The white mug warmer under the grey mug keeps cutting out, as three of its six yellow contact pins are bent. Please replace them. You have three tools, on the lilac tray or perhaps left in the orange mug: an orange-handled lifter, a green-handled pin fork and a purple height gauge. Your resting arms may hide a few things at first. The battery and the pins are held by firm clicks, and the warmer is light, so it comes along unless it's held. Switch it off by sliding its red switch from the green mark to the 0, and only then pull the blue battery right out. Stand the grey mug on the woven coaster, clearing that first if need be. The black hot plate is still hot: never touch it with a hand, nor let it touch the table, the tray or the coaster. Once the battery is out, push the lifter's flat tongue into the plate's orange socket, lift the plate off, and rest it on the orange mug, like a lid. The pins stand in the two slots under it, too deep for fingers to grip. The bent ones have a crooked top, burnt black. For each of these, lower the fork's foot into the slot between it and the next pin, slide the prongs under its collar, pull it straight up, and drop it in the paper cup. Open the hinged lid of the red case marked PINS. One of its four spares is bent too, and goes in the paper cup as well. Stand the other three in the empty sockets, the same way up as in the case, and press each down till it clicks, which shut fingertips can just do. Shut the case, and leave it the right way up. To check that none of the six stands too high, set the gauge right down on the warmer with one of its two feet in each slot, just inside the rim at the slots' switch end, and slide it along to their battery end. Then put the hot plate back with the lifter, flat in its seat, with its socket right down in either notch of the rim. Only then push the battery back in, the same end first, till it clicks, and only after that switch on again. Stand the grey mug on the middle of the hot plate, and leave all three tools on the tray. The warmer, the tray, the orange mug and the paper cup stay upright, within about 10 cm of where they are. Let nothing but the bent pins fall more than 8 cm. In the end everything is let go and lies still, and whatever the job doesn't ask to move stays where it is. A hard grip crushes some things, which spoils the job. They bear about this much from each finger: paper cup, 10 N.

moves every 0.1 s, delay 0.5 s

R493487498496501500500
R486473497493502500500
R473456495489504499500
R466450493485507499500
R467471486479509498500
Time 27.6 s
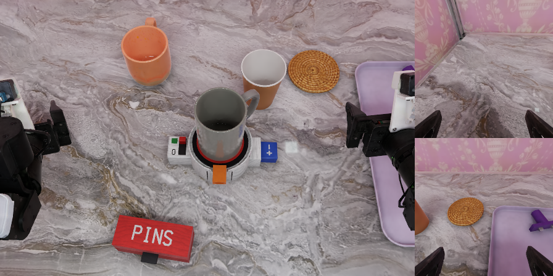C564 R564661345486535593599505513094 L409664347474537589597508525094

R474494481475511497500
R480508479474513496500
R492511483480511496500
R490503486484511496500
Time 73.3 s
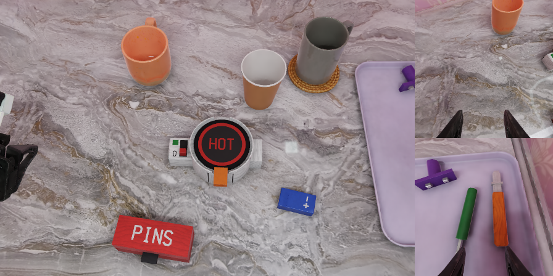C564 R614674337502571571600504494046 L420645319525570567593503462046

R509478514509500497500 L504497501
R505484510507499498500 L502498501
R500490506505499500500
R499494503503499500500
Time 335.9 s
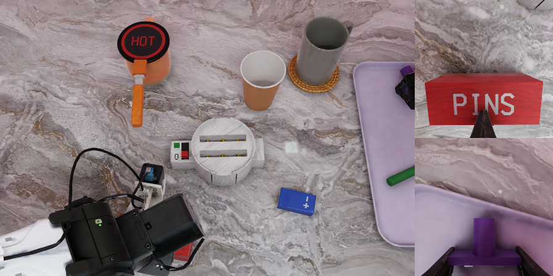C564 R594680366483582555596501528067 L469668287507596527598498481000

R464487478504488507490 L517479508495506484500
R464490480505487507490 L521476510496506482510
R464488481507487508490 L523473512497506480510
R458484477508485508490 L524470517496505478505
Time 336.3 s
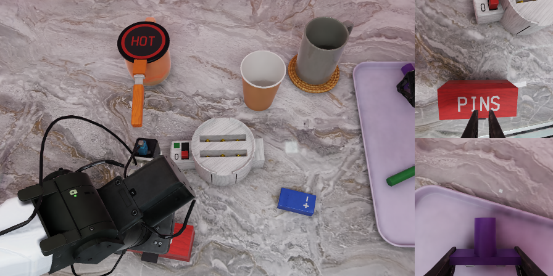C564 R592675364481582555595502530065 L471659293516595525598488484015

R465483484508487507490 L522474514498505481500
R465481485509486507490 L523474514497506481510
R463483483509486508490 L523475514497506480510
R458484476509484509490 L523472518496505479506
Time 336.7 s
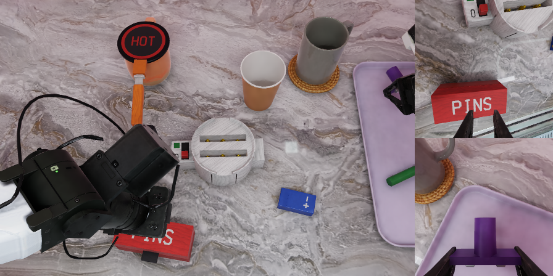C564 R582671358472579555592505540065 L473656295527595518596476483025

R464485481508487508490 L521474514498505481500
R465483483509487508490 L523472514498506481510
R464483482509486508490 L523472514498506480510
R458483477509484508490 L523469519498505478505
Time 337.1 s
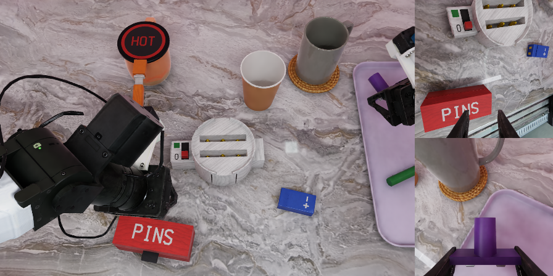C564 R572668352461574555586508550065 L476652300540590514591462484035

R465485481508487507490 L520472515499505480500
R466484480508487508490 L520470515499505480510
R465485479508487508490 L522469515499506479510
R460484475508485509490 L522466519498505477506
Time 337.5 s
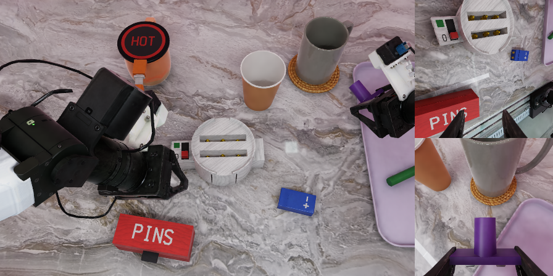C564 R562665347451569554579509561065 L480648304552585509585449486045

R466485480507487508490 L519469516499505480500
R467485480507488509490 L518470513500505481507
R465485479507487509490 L517471512500505482506
R459484474507486509490 L516471513500504482500
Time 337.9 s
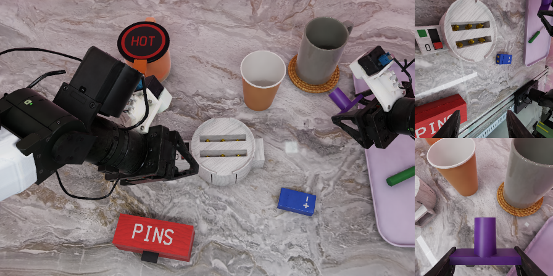C564 R552661341441563551571509570065 L483644308563577505577438488054

R467485479506488508490 L514473512501503485500
R469484480506489509490 L511475508501503488500
R468485479506488509490 L509477505502503490500
R463485475506486510490 L507480505502502491500
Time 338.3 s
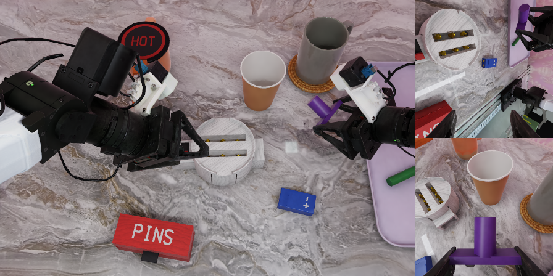C564 R542658335432557547561508579065 L487641312573569501568428490062

R468486478505488509490 L506482505502502492500
R470484479506489509490 L505483505502501493500
R470484479506489509490 L505484504502501493500
R469484478506488508490 L504485504502501494500
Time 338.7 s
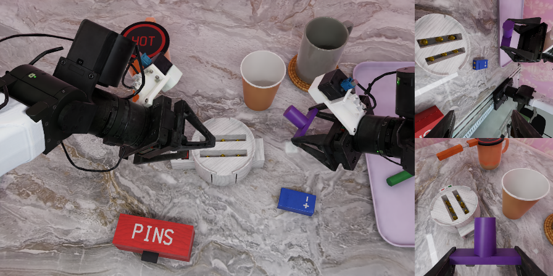C564 R532655330424551541550506586065 L489638314578563499562423490064

R472486480505489508490 L503489503501501496500
R482488486504493507490 L502492501
R485490487504494506490 L501497500
R487491488503494505490
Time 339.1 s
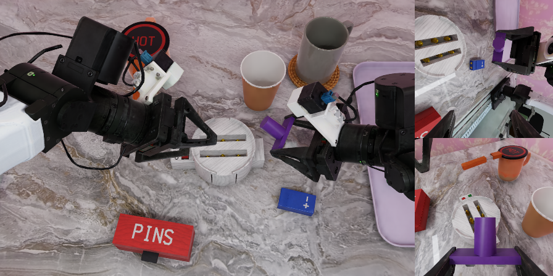C564 R522653324417545533540505592065 L490637315579561498560421489064

R487491488503494505490 L499502499
R490492489503495505490 L499502499
R491493490503495505490 L499502499
R492494490502495504490 L499502499
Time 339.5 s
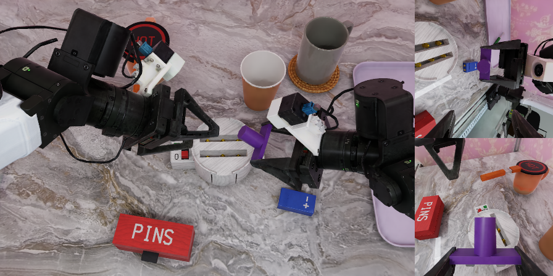C564 R513650319412539527531502595065 L491633316582557498556418488064

R492494490502495504490 L499502499
R492495490502495504490 L499502499
R494495492501496504490 L499502499
R496497493501497503490 L499502499
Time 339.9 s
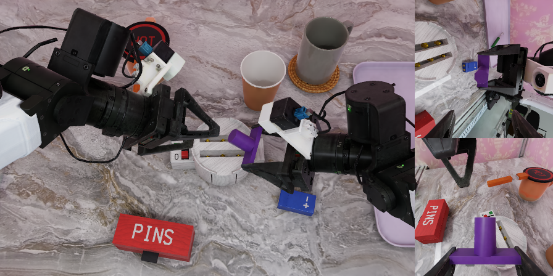C564 R510649317410537525527501596065 L491633316582557498556418488064

R499498494500498503490
R499499494500498502490 L499502499
R500500494500498502490
R500500494
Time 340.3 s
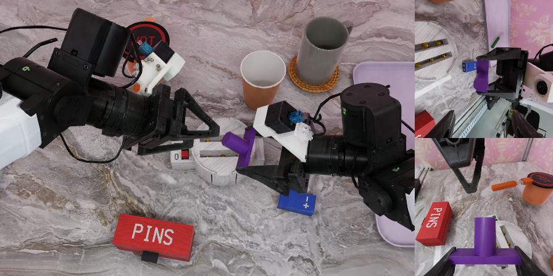C564 R507648316409535523524499597065 L491633316582557498556418488064

R500499495
R499497497
R499496499
R500498499
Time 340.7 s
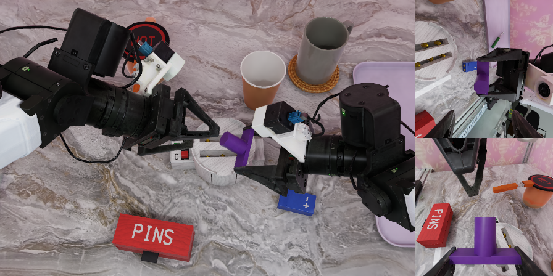C564 R507647316409534522523499597065 L491633316582557498556418488064

hold
hold
hold
hold
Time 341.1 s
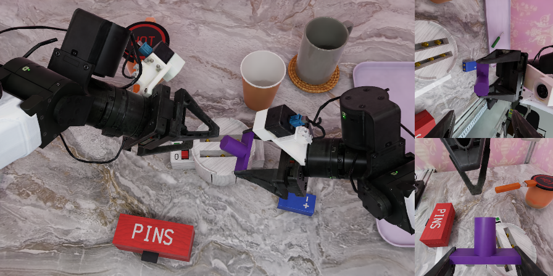C564 R507647315408533521522500598065 L491633316582557498556418488064

L507506499501501499492
L514511498501503497492
L520514499501502497494
L523512501502502497500
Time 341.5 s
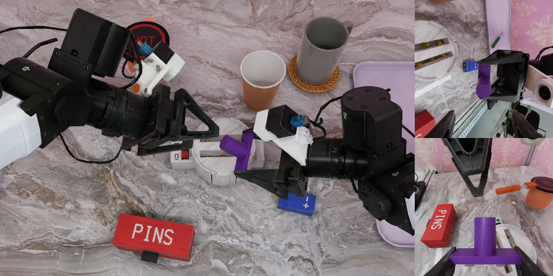C564 R507647314408532521521499598065 L491634316582557498557418488064

L518506504502501497500
L515504506502500497500
L514504506
L514506504
L512505503
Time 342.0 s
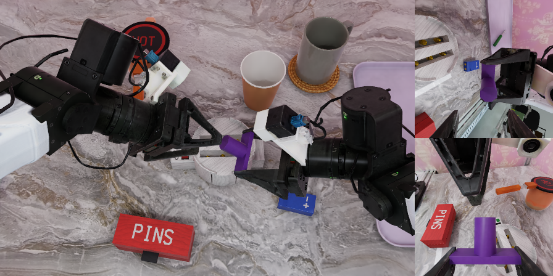C564 R507647314408532521521499598065 L493637314582557496556418488055

L511504503
L511504504
L512506503
L512507502
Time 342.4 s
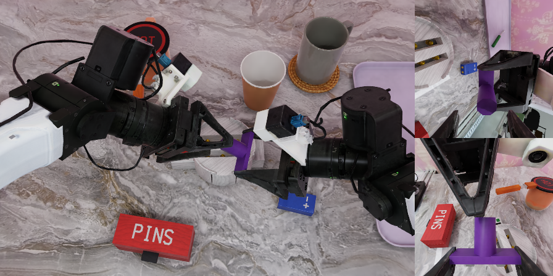C564 R507647314408532521521499598065 L497639315583556496555417487055

L510505502
L507503503
L505501503
L505501503
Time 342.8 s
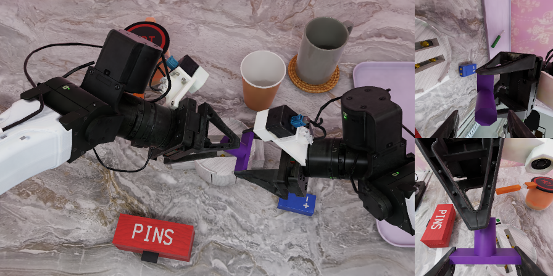C564 R507647314408532521521499598065 L499640315583555497554417487055

L504501502
L504501502
L504501502
L503501501
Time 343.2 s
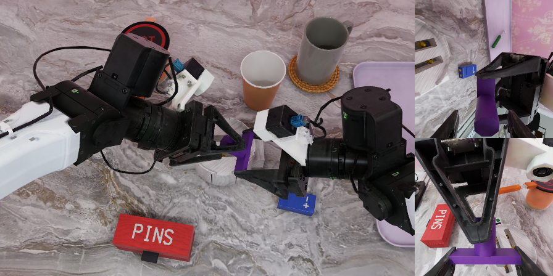C564 R507647314408532521521499598065 L501642315583555497555417487055

hold
hold
hold
hold
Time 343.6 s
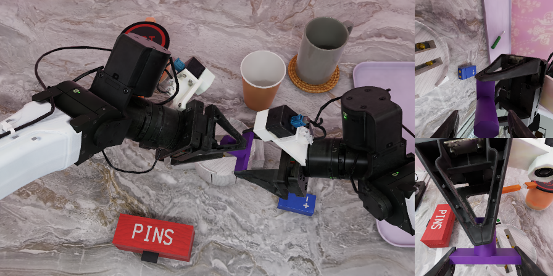C564 R507647314408532521521499598065 L502642315583555497554417487055

hold
L500500499500500501460
L500500500500500501460
L500499500500500500465
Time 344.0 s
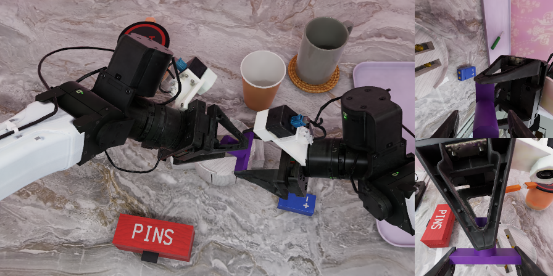C564 R507647314408532521521499598065 L502642316584555497554417486055

L499500500500500501479
L499500500500500501480
L499500500500500501480
hold
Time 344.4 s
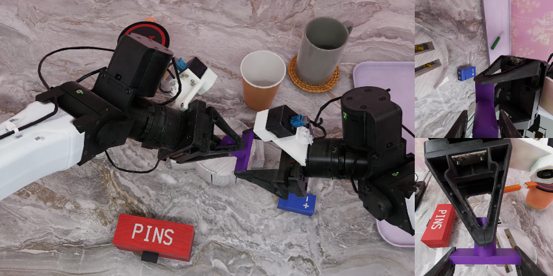C564 R507647314408533520521499598065 L502642316584555497554417486029

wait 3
R500499501500500500522
R500499501500500500522
R500500501500500500519
L501497501
L502495502502500497490
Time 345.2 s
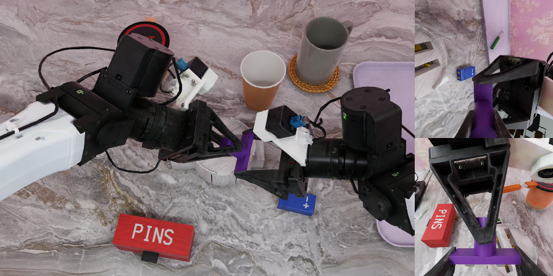C564 R507647314408533520521500598065 L503642315584554497554417486021

L503495502502500497490
R511500498 L503495502502501497490
R523500495 L502496501
R535499499498503498500 L502497500
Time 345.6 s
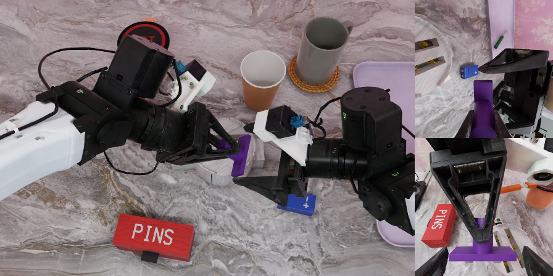C564 R507647314408533520521500598085 L502643315582557497556418488021

R540500502496505496500 L502497499
R536501511492509493500 L499502501500499504490
R531501519489512491500 L497506504500497509490
R527497527489515490493 L493511509500495517490
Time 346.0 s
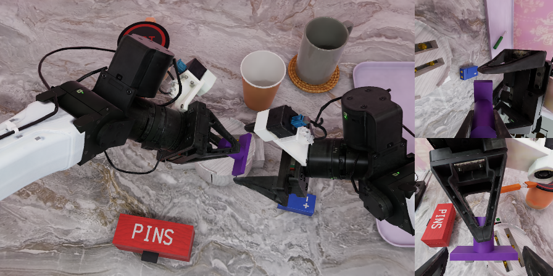C564 R508647315408533521522499597085 L502643315583556497556418487021

R528498531488518489493 L491516512501494523490
R531503533487520488493 L487522512500493527490
R532506533485521487500 L483526511500492530490
R533506533485522487500 L480528510499491531490
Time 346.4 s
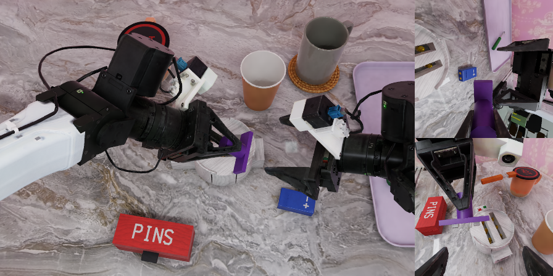C564 R520646318412537530532501595085 L502642316583556498555418486021

R534505534485522488500 L479528510499491532490
R535505534485523488494 L478527510500491532490
R535505534485523488494 L476526510500490533490
R535505532485523488494 L475525510500490533490
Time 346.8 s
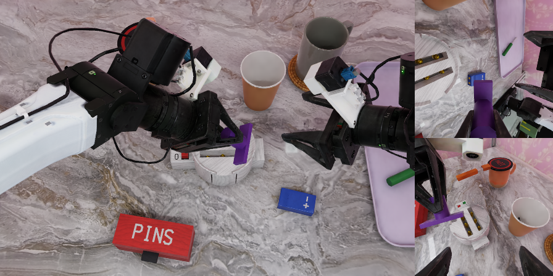C564 R528642328422547541548503588078 L503644320573568503568428486021

R534504530486522488500 L474523509499490532490
R527506520488518491500 L476519505499491526490
R524507516489516492500 L475517503499491523490
R522507513490514493500 L476514502499492521490
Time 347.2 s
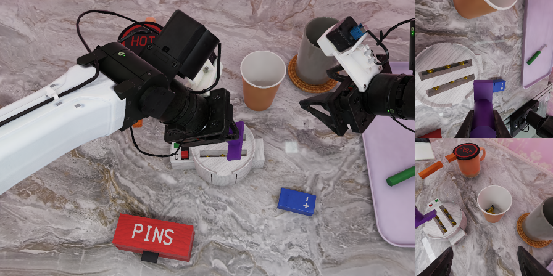C564 R537640340438561550566505575073 L501649324553584508584447490021

R520504516491513494500 L480512503499493520490
R519503515493512495500 L482512502499493518490
R515504510494509496500 L482510500499494516490
R513504507494508496495 L482509498499495515490
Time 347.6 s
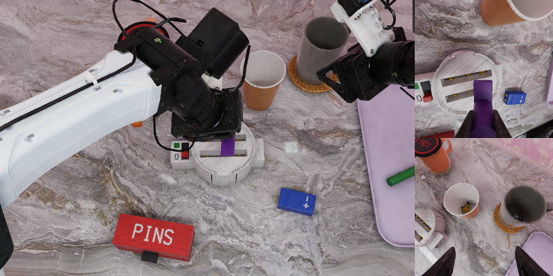C564 R544639349455571554579504561069 L499654328533594512594468494021

R511504507495507497495 L483508499499495514490
R511503508496507497500 L484507500499495513490
R510503508496507497500 L484508499499495513490
R511503509496507497500 L484508499499495513490
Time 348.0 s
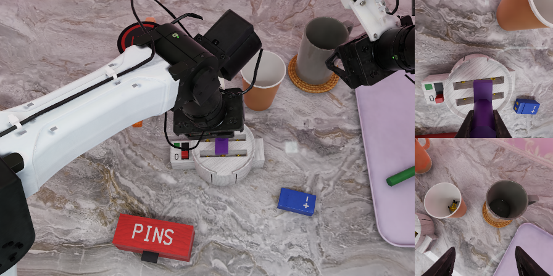C564 R549639354465577554585503552069 L497656330521597514598479498021

R510502509496506498500 L484507498499496512490
R508503506497505499500 L486506498499496511490
R506503503497504499500 L486505497499497510490
R504504501498503499500 L487504497499497509490
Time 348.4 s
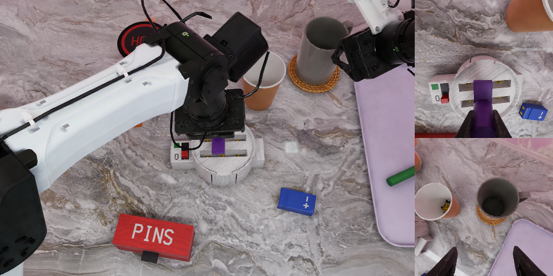C564 R551639356470580553588502547064 L496657330514598514599486499021

R503503502 L487504497499497508490
R503503503 L487504497499497508490
R502503502 L489504497499497506490
R502502502 L492503498499498504490
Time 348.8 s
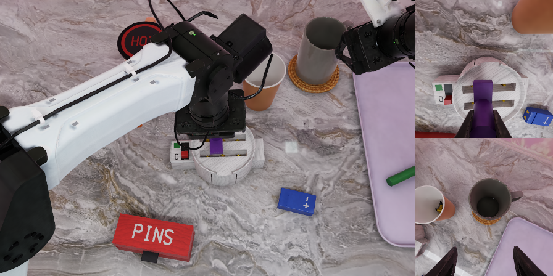C564 R552638358474581552590501544064 L495658331510598515599490501021

R501501502 L496501499
L498501499
hold
hold
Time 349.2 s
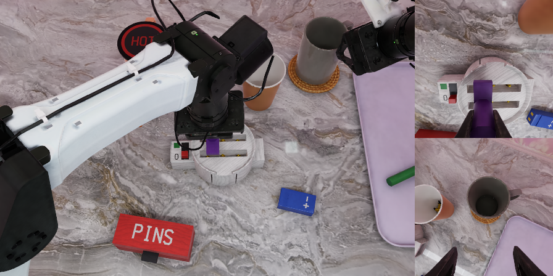C564 R553639358475582552590500543064 L493659331506599515600494502021

hold
L501503499500501500490
L501505498
L500507498499502500490
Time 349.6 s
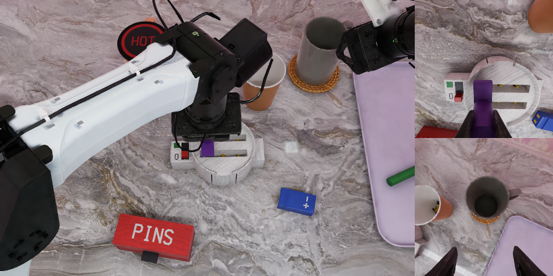C564 R553639358476582552591501542064 L492659330502599514600497504021

L500507498
L499507498
L499509498
L498511498
L498511498
L499510500
L500509500
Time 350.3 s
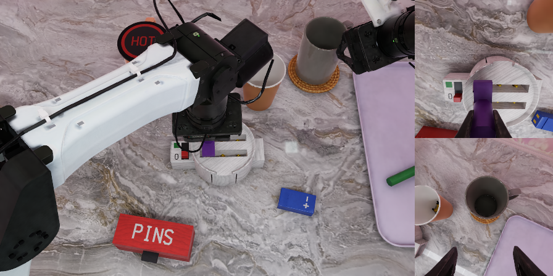C564 R553639358476582552591501542064 L492659330503599514600497504021

L500509500
L500510499
L500511499
L501508500
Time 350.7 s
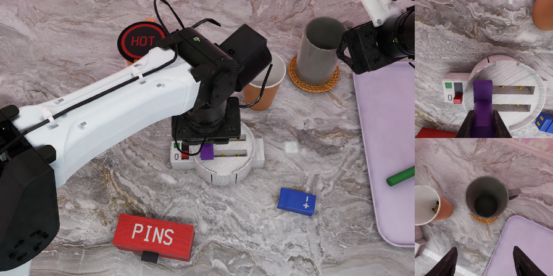C564 R553639358476582552591501542064 L491662330502599514600498504021

L500507500
L500506499
L500506499
L500506499
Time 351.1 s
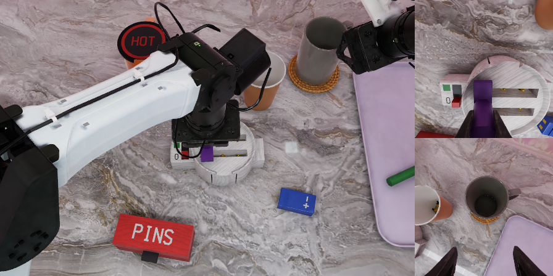C564 R553639358476582552591501542064 L491664330502599514600497504021

L500506499
L500500500500500500490
hold
L500499500
L500498499
L500498499
L497499499
L495500499
L493500498499499501490
L492501497
L489502497
L487503496498499502490
L488502496497499503490
L488502497497499503490
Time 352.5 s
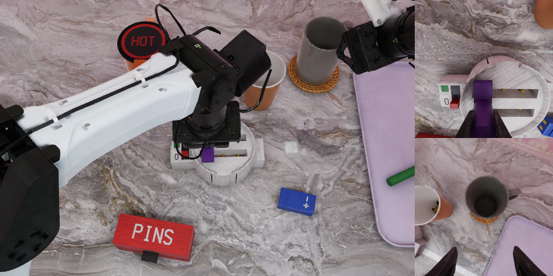C564 R553639358476582552591501542064 L492664329503599514600497503021

L489502497497499503490
L489502497497499503490
L494502498497499502490
L500502498498499502490
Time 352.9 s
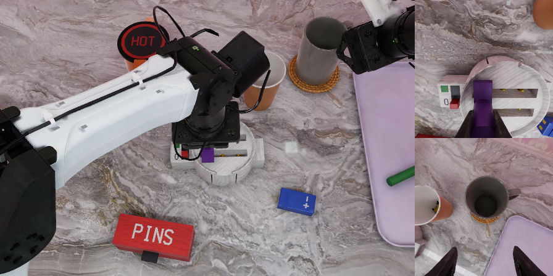C564 R553639358476582552591501542064 L492664329503599515600496503021

L506501499
L511501499498499501490
L515501499
L518501500499499499490
L523501500
L526500500500500496490
L529500500501500495490
L530500500500500494490
